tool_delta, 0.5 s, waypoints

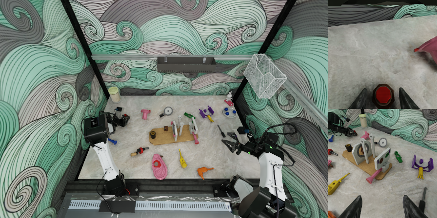R 347 667 357, -65 36 67, 72 0 70, 59. L -298 843 635, 44 41 80, 89 -11 -44, 49. Camera 861, 0 76 65, 100 0 0

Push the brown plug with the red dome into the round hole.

R500500500500500500501 L499501499500500500458
